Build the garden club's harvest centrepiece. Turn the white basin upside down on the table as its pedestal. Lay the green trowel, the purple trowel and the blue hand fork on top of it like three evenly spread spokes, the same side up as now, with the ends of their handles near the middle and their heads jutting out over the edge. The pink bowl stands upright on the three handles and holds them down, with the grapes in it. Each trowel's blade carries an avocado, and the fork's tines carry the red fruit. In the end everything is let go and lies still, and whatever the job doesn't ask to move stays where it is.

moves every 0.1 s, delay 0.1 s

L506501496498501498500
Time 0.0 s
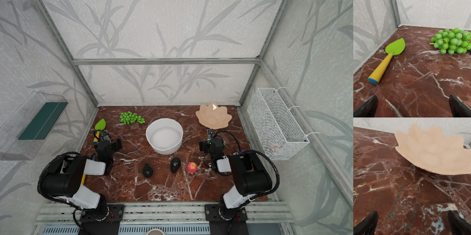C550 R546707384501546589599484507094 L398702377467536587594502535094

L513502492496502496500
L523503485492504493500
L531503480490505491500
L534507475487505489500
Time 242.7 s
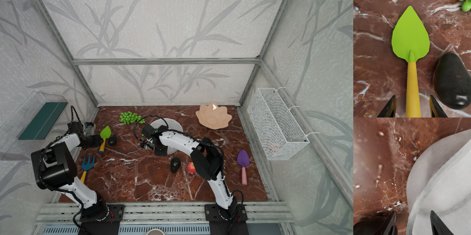C550 R476709358501597525506475597047 L380707377508586551598483513044

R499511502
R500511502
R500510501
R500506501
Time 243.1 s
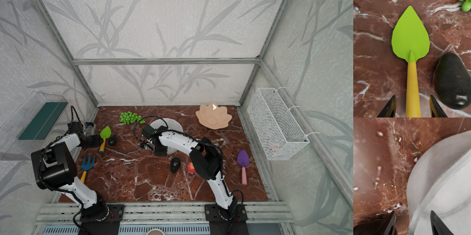C550 R476711358502597525506475597047 L380707377508586551598483513044

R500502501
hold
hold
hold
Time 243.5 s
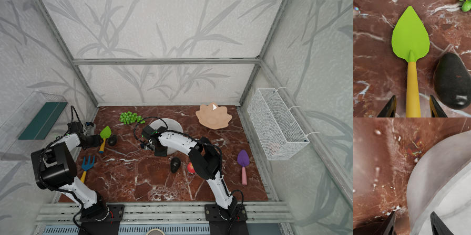C550 R476712358502597525506475597047 L380707377508586551598483513044

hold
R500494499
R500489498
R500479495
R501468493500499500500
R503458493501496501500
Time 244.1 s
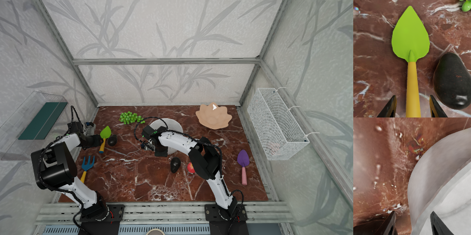C550 R477712358504597524506476597047 L380707377508586551598483513044

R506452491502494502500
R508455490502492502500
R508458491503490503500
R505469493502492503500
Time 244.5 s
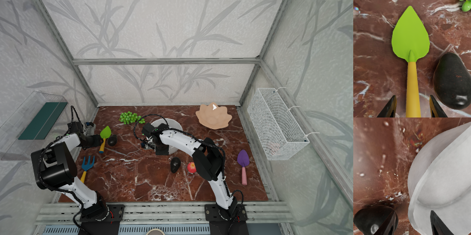C550 R479704356504597524502476597047 L380707377508586551598483513044

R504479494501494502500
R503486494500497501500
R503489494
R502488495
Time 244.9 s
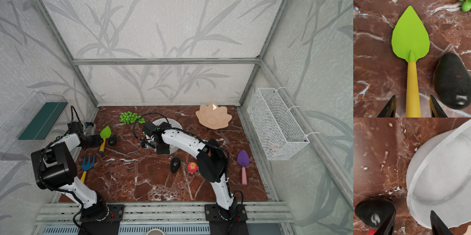C550 R480701356502597526498475597047 L380707377508586551598483513044

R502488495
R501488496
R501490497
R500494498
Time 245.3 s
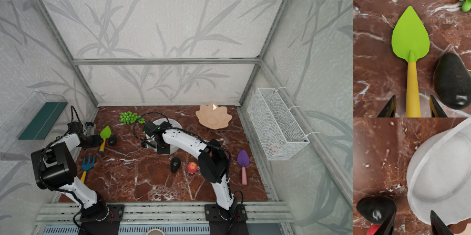C550 R480699355502597526497474597047 L380707377508586551598483513044

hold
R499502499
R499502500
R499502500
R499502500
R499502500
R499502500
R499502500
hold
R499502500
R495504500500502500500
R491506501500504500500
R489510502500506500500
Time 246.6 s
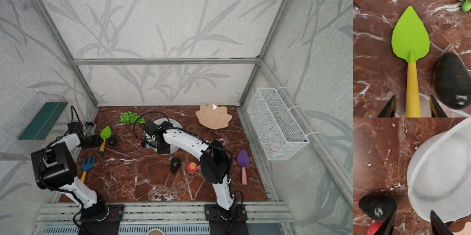C550 R480697354501597526497474597047 L380707377508586551598483513044

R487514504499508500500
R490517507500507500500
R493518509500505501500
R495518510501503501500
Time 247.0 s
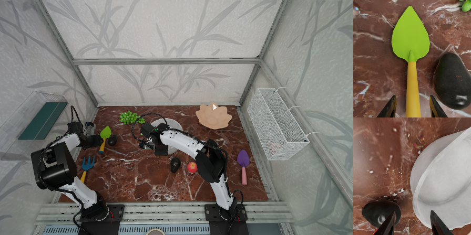C550 R477701354502597524501476597047 L380707377508586551598483513044

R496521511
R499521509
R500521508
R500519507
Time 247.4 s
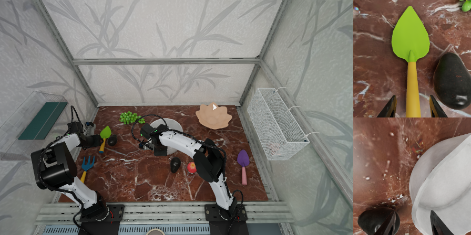C550 R476704355501597525502475597047 L380707377508586551598483513044

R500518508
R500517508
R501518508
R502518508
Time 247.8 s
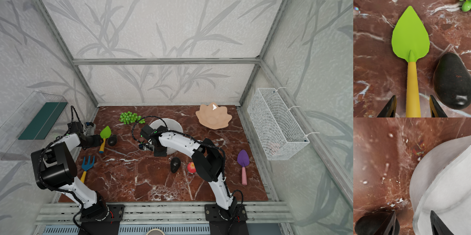C550 R475707356500597526502474597047 L380707377508586551598483513044

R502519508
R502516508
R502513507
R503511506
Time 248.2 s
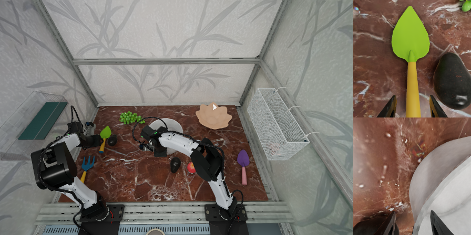C550 R475709356501597526502474597047 L380707377508586551598483513044

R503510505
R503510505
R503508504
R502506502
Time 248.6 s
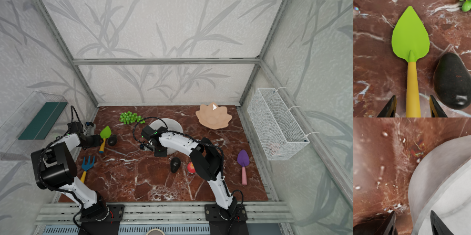C550 R476711357501597525503475597047 L380707377508586551598483513044

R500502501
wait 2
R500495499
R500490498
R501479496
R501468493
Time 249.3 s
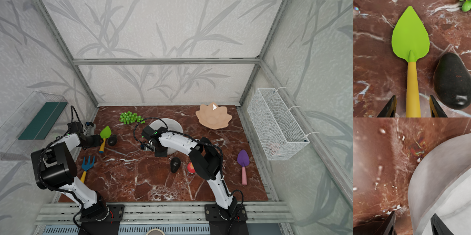C550 R476712357502597525503475597047 L380707377508586551598483513044

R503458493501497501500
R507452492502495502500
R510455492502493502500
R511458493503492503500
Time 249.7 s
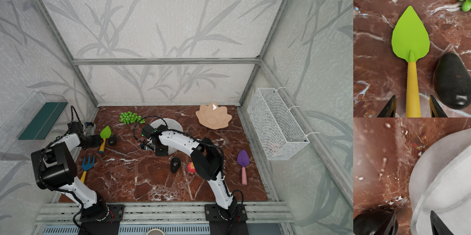C550 R478707356504597523500477597047 L380707377508586551598483513044

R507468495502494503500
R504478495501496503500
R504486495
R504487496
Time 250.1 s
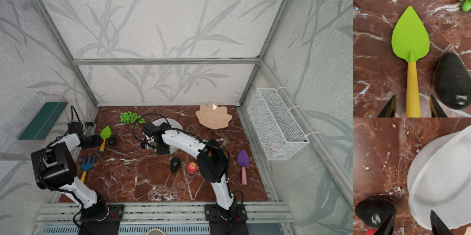C550 R479701355501597525495475597047 L380707377508586551598483513044

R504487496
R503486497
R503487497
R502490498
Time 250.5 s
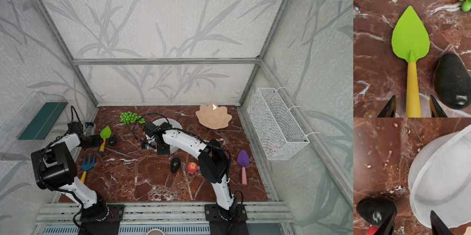C550 R480699355500597525494475597047 L380707377508586551598483513044

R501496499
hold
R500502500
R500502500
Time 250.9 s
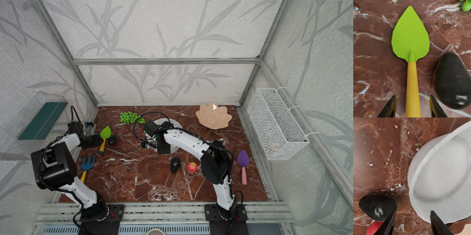C550 R480697354499597526495474597047 L380707377508586551598483513044

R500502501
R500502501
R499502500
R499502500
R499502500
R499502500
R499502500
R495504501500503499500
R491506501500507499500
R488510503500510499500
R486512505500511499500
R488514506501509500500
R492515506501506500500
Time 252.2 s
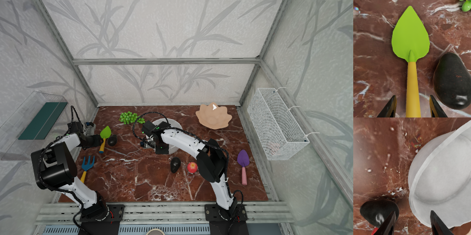C550 R478700355502597524502476597047 L380707377508586551598483513044

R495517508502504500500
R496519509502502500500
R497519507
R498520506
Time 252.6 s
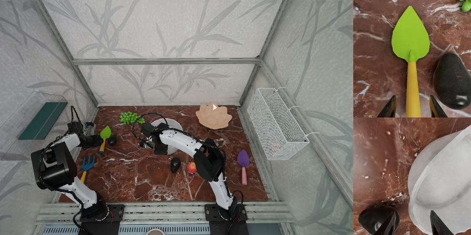C550 R477704356502597524505476597047 L380707377508586551598483513044

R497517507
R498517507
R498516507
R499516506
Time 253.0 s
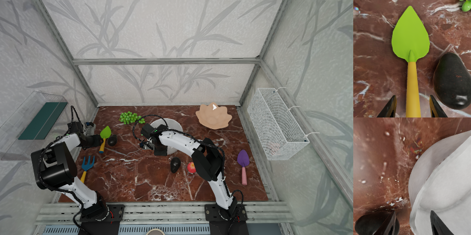C550 R476707356501597524505476597047 L380707377508586551598483513044

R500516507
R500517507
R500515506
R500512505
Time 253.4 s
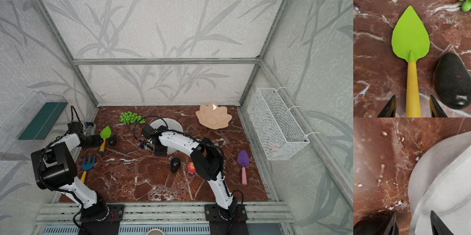C550 R476709357501597525505475597047 L380707377508586551598483513044

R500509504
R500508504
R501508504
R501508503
